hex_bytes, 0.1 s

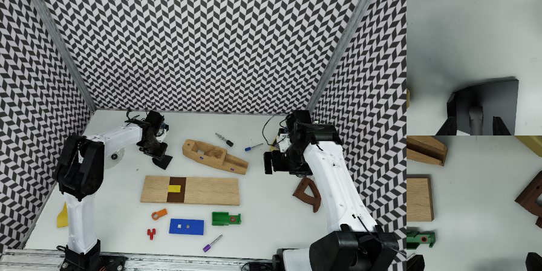R 263 608 367, 1 98 20, 100 0 -3, 94. L -189 775 546, 8 97 24, 93 1 -37, 35. Camera 817, 1 76 65, 100 -1 0

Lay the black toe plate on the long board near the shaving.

8008008008008008000027FE8057FD800800800A34
